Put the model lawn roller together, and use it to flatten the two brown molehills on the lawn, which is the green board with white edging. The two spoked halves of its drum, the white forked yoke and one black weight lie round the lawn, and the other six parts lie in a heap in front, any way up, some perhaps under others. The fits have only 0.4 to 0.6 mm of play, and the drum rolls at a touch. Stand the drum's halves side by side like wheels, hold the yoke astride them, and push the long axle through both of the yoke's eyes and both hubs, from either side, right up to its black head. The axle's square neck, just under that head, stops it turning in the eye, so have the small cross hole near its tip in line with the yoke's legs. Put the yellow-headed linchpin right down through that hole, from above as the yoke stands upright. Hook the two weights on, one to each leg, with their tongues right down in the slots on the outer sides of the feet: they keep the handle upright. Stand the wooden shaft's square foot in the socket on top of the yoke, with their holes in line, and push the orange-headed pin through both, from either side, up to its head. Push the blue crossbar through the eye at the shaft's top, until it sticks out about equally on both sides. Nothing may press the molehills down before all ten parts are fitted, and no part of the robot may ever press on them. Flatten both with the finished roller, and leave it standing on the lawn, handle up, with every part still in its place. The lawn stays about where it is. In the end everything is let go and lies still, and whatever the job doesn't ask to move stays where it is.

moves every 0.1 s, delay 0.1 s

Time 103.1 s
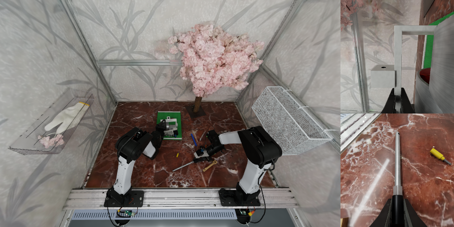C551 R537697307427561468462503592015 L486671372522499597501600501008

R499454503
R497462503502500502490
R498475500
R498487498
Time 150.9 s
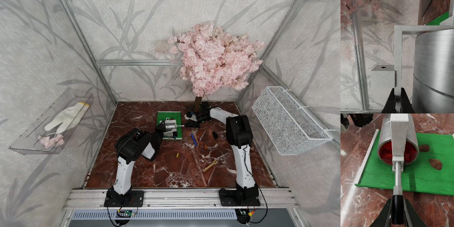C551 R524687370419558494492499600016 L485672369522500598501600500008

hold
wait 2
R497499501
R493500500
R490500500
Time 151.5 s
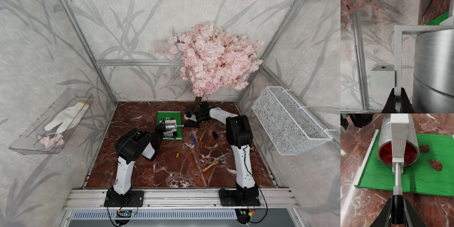C551 R523687370419558494492499600015 L485672369522500598501600500008

R489500500
R490500500
R491500500
R494500500
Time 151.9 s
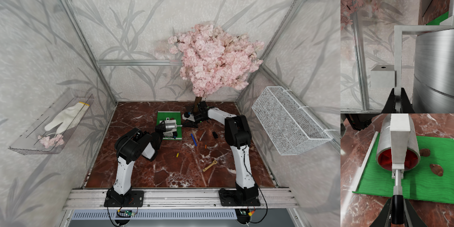C551 R520687370419559495492498600016 L485672369522500598501600500008

R496500500
R498500500
hold
hold
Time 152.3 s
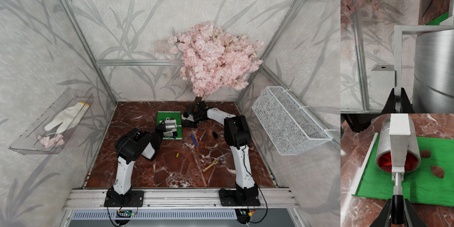C551 R519687370419559495492499600016 L485672369522500598501600500008

hold
hold
hold
R497500500
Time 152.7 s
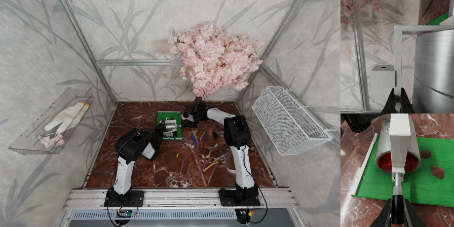C551 R519687370419558495492499600015 L485672369522500598501600500008

R495500500
R494500500
R494500500
R494500500
R494500500
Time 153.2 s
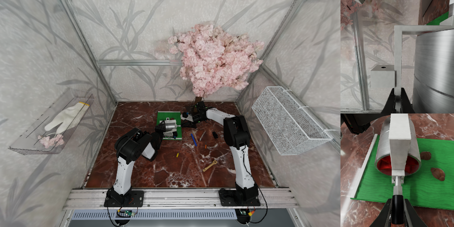C551 R517687370419559495493499600016 L485672369522500597501600500008

R494500500
R493501500
R492501500
R492501500
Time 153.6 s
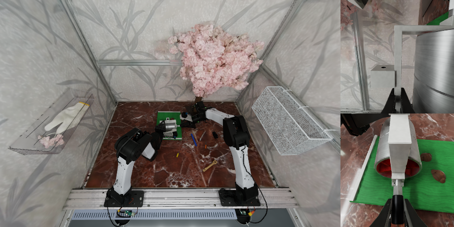C551 R516687370419559495493499600016 L485672369522500597501600500008

R492501499
R494501500
R495501500
R496501499
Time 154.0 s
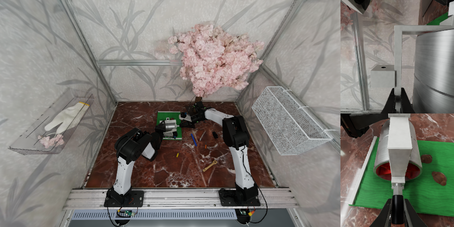C551 R515687370419559495493499600016 L485672369522499597501600500008

R496501499
R496501499
R496501499
R496501499
R497501500
R498501500
hold
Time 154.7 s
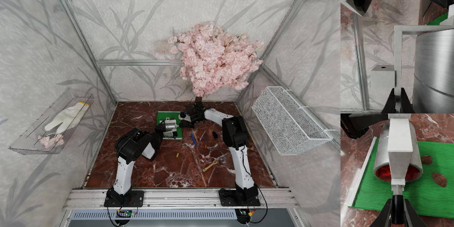C551 R514687370419559495493499600016 L485672369522500598501600500008

hold
R499501500507500501490
R499501500514500501490
R499501499525500502490
R499499501532500502490
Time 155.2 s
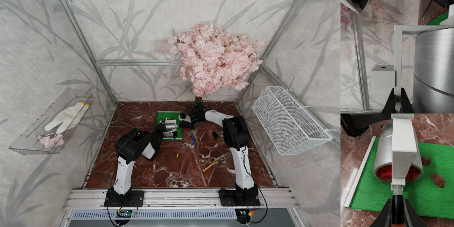C551 R515687369418557504494484599015 L485672369523500597500600500008

R498499502537500502490
R496499503539499502490
R496499504537499502490
R496499504534499502490
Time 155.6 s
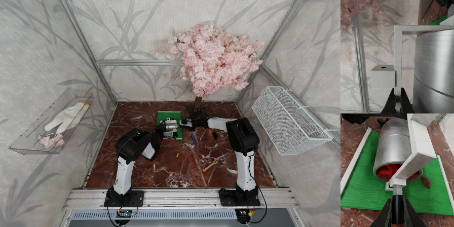C551 R515687369417552521495456590016 L486672369524500597500600500008

R496499503528499501490
R496499503525499501490
R497499503518500501490
R497499502512500500490
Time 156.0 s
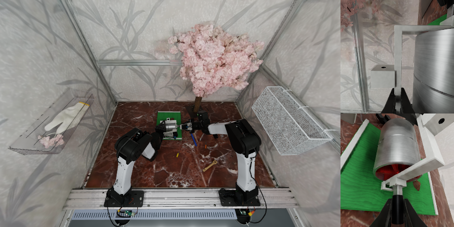C551 R515687369416545532495436577016 L486672369523500597500600500008

R498499502508500500538
R498500501506500500538
R500501502505501499529
R513507512504507497500
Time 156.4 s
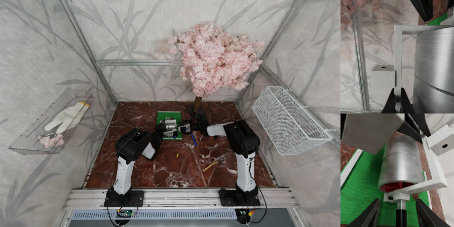C551 R508685365412540526491433574052 L485672369522500598500600500008

R519509517502509496500
R518509517502509496500
R513508514501508496500
R508508509500506496500
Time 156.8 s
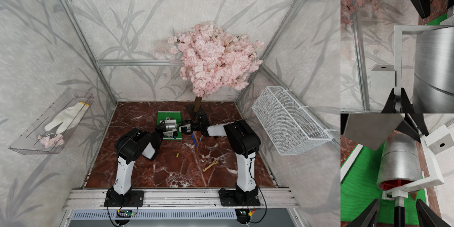C551 R512685368414540531494432573052 L485672369522500598500600500008

R505508505491503497500
R505507503482501499500
R504505503473499500500
R502505501467498501500
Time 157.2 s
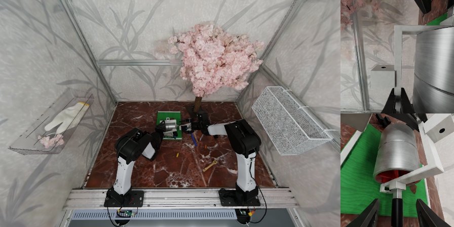C551 R514683372416545530495439579052 L485672369522500598501600500008

R500512493464497502500
R500519487463496502500
R500517486467497502500
R500515485470497502500
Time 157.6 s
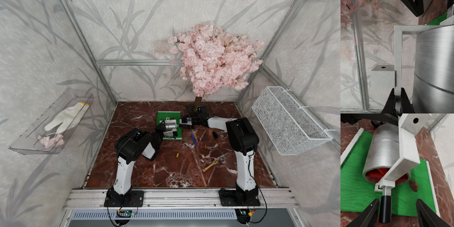C551 R514684373415551517494460591052 L485672369522500598501600500008

R499514485476497502500
R498511486482498502500
R498510488487498502500
R498508491489498502500
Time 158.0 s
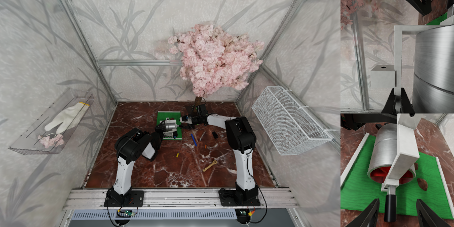C551 R515686371416552511494470595052 L485672369522500598501600500008

R498507492491498502500
R498507494492498503500
R498506495493499502500
R499504497495499502500
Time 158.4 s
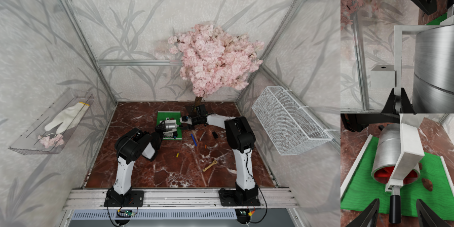C551 R514688370415552507493476597052 L485672369522500598501600500008

hold
R499498500
R500499501
hold
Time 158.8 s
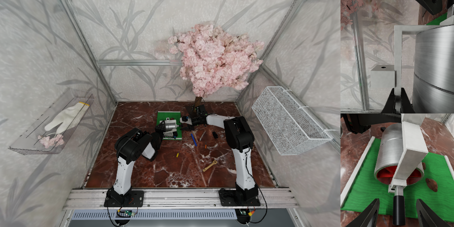C551 R514687369414551505493478597052 L485672369522500598501600500008

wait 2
R500501501
R500501501502500499460
R500501501502500499460
R500501501501500499466
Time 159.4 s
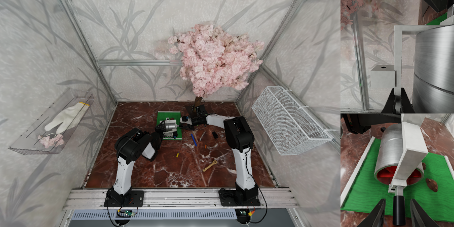C551 R514687370414551505493477597016 L485672369522500597501600500008

R500501500501500499485
R500501500501500499486
R500501500501500499486
hold
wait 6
